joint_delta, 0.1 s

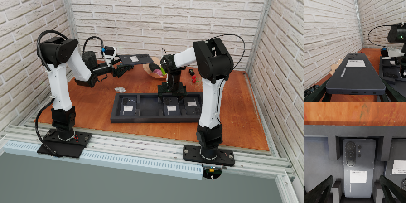R joints 33 96 63 -41 4 21, 300 -122 62, 25 7 -97, 20 -98 -2, 91. L joints -8 99 32 75 47 7, 378 127 210, 57 -81 10, -79 -58 -21, 78. Camera -601 -174 701, 80 13 -59, 16 -99 0

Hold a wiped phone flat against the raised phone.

R502508481510519518501 L500500499501500500459
